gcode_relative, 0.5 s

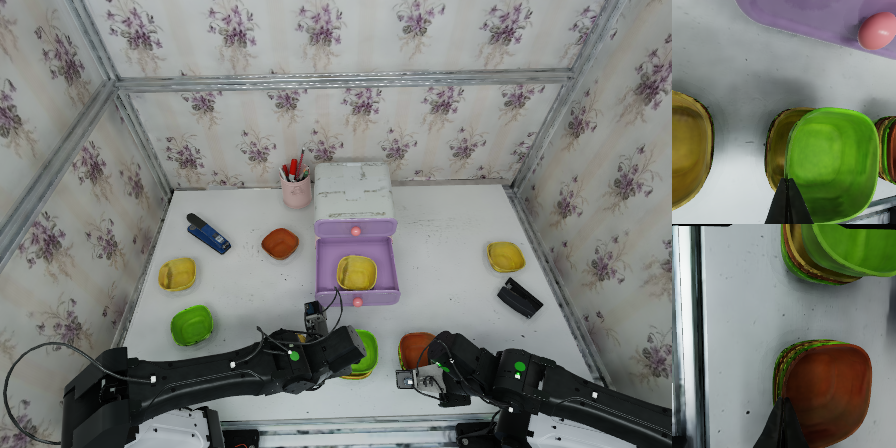R 115 -150 77, 33 32 -89, 94 1 35, 2. L 153 49 98, 44 -25 -86, 8 -95 32, 2. Camera -129 51 877, 64 -2 -77, -3 -100 0

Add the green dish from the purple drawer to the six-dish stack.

T1 G91 G1 X-1.3 Y-0.7 Z3.2 A-0.1 B0.5 C-0.1 S26.5
T2 G91 G1 X-4.6 Y12.0 Z-27.6 A2.7 B0.9 C0.2 S0.0
